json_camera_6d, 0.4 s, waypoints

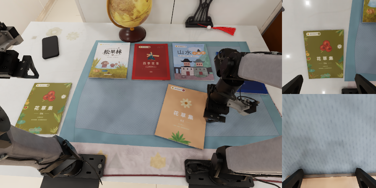R 266 59 579, 7 53 84, -32 81 -49, 91. L -378 -61 478, 5 29 96, 100 2 -6, 92. Camera 545, -2 -51 -86
{"right": {"position": [0.266, 0.059, 0.579], "rotation": [0.944, 0.236, -0.232, -0.322, 0.812, -0.486], "gripper": 0.091}, "left": {"position": [-0.378, -0.061, 0.478], "rotation": [0.038, -0.957, 0.289, 0.998, 0.022, -0.058], "gripper": 0.092}}

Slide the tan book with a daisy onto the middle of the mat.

{"right": {"position": [0.217, 0.034, 0.593], "rotation": [0.963, 0.218, -0.156, -0.267, 0.827, -0.495], "gripper": 0.092}, "left": {"position": [-0.378, -0.061, 0.478], "rotation": [0.038, -0.957, 0.288, 0.998, 0.022, -0.059], "gripper": 0.092}}
